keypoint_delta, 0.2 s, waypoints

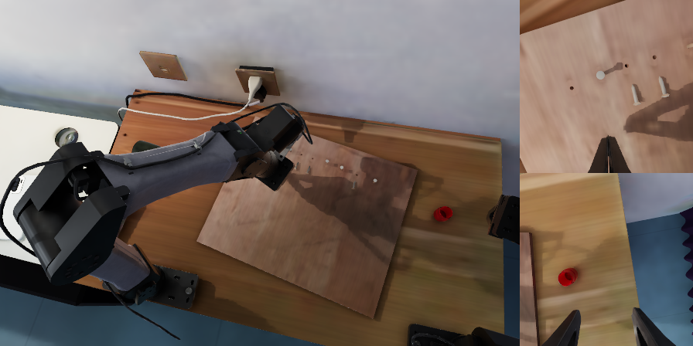R 374 613 114, 12 95 30, 93 0 -37, 51. L -34 699 255, 19 96 22, 78 -1 -63, 3. Camera 738, -9 94 33, 100 10 0

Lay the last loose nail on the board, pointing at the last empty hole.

R500500499496501502504501498 L491492514498490541500490527
